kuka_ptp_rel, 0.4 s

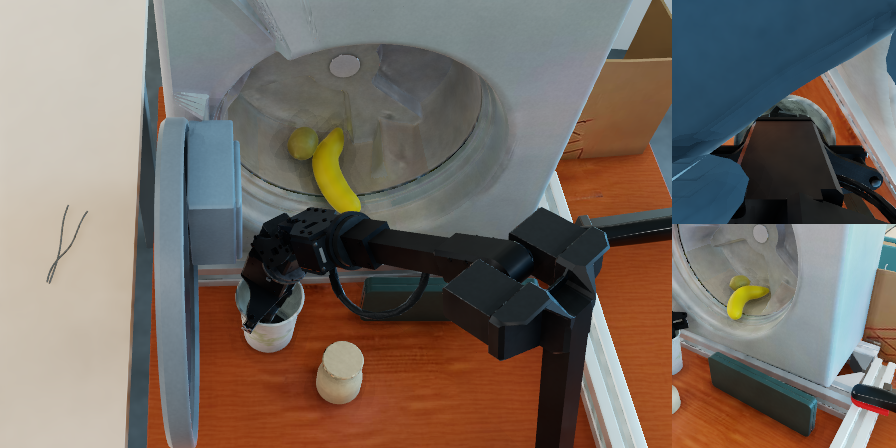R joints 40 16 25 7 38 -24, 251 225 54, 9 17 -98, 85 -52 -1, 24. Camera -207 247 842, 58 -10 -81, -6 -99 9

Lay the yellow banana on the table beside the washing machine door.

PTP_REL {A1 -1.73, A2 -7.65, A3 -0.60, A4 -0.42, A5 8.30, A6 0.15}
GRIP(23.2)
